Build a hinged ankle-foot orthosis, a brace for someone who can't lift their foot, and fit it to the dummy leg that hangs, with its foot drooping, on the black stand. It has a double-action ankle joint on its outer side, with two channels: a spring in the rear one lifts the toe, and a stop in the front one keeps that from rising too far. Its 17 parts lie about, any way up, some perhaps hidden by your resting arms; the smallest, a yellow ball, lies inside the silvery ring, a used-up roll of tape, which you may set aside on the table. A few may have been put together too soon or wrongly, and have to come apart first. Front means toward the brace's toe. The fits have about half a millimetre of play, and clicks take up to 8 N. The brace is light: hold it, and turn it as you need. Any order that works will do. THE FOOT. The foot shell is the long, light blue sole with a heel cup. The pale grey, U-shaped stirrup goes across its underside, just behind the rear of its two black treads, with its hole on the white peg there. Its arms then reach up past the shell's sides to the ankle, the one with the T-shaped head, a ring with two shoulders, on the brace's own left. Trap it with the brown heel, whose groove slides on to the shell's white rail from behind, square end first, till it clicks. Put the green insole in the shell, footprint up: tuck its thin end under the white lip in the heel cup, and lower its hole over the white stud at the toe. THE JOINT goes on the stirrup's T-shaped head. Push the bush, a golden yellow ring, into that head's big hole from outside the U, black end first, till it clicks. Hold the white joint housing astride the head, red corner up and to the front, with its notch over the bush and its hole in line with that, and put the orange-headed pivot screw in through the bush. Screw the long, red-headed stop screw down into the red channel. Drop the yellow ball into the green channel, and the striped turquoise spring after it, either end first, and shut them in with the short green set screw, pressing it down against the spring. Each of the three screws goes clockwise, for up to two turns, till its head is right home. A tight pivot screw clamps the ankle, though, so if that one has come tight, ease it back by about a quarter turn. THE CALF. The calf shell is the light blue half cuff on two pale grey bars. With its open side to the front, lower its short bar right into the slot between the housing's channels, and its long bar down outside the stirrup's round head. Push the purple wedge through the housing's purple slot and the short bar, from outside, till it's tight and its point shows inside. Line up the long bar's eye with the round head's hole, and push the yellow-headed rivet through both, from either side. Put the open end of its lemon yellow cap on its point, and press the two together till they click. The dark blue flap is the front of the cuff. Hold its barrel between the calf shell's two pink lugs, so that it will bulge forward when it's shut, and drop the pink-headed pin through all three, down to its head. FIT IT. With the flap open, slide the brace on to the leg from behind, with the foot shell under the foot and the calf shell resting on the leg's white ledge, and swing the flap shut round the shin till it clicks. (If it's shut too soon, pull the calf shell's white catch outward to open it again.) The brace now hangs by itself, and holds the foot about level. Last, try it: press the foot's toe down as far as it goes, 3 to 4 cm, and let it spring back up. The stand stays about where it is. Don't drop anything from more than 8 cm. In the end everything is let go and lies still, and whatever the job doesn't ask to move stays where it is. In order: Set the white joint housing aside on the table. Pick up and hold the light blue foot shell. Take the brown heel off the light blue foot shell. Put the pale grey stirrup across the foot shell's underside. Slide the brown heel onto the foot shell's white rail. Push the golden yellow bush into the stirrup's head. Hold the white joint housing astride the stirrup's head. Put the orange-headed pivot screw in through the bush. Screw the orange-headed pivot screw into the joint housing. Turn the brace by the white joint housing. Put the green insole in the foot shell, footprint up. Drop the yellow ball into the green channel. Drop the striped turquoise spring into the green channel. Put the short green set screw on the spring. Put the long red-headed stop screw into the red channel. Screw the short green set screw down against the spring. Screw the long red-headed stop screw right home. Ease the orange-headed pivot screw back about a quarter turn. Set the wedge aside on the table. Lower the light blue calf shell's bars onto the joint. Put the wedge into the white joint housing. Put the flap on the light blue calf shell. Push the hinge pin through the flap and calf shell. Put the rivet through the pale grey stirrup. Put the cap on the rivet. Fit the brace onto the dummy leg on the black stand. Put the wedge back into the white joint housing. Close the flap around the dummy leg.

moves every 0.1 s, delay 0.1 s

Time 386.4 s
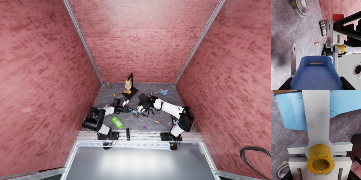C549 R517689349475593526422464551063 L494693340596528497526407473068

R500500502497497502490
R500500502498498501490
R500500502498498501490
hold
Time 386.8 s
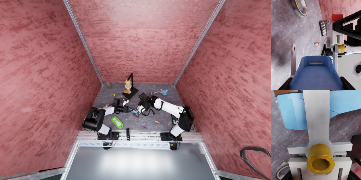C549 R517689349473593525422464551063 L494692341596528497526407473068

hold
hold
hold
hold
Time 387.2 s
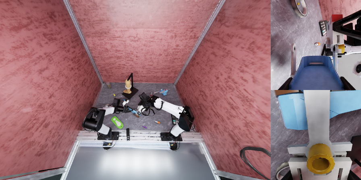C549 R517689349472593524422464550063 L494692341596528497526407472068

hold
hold
hold
hold
